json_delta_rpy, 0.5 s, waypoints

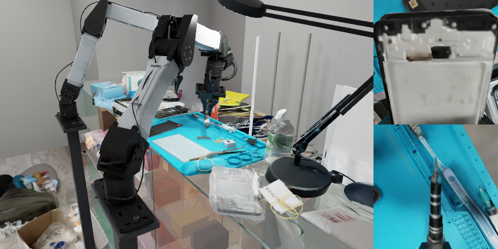R 415 -29 69, 1 25 -97, 85 -51 -13, 14. L 348 158 106, -6 -8 -99, -96 29 4, 74. Camera -141 -825 371, 48 81 -34, 86 -51 0

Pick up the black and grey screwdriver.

{"right": {"position": {"x": 5.5, "y": -8.5, "z": 21.9}, "rotation": {"roll": 7.9, "pitch": 5.8, "yaw": -11.5}, "grip": 0.00}, "left": {"position": {"x": -26.1, "y": -71.0, "z": 4.1}, "rotation": {"roll": 0.0, "pitch": -1.2, "yaw": 6.9}, "grip": 0.65}}
